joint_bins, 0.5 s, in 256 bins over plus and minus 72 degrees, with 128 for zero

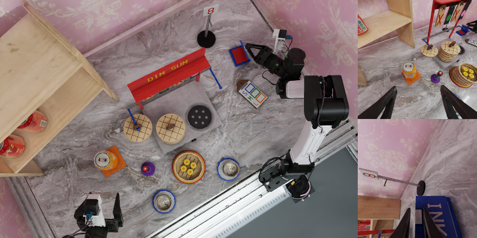R joints -29 120 44 58 -46 55, 451 -424 77, 93 29 -21, -8 -41 -91, 23. L joints 15 42 44 -43 39 28, 239 260 240, 73 -46 -51, -53 -85 0, 76. Camera 186 39 1144, 15 -9 -98, -51 -86 0

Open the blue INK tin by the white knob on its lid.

123 109 122 99 127 108 50 128 128 128 128 128 128 209
